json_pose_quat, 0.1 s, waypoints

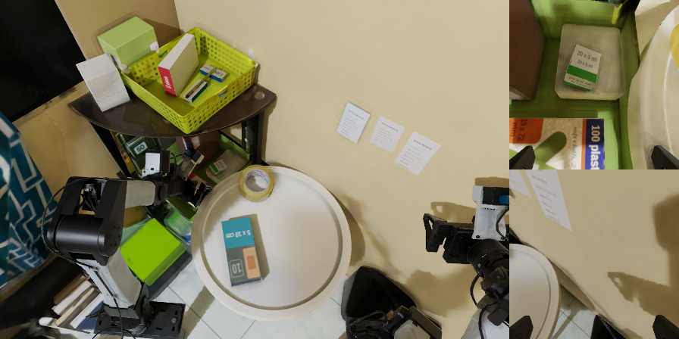R 188 -347 394, 83 2 -55, 2 -100 0, 95. L 394 231 111, 55 -45 -71, -56 -82 8, 94. Camera -83 31 960, 53 3 -84, 7 -100 1
{"right": {"position": [0.188, -0.347, 0.394], "rotation": [0.008, -0.881, -0.009, -0.474], "gripper": 0.095}, "left": {"position": [0.394, 0.231, 0.111], "rotation": [0.149, 0.887, -0.259, 0.352], "gripper": 0.094}}

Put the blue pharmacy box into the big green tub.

{"left": {"position": [0.347, 0.227, 0.136], "rotation": [0.087, 0.932, -0.108, 0.336], "gripper": 0.095}}
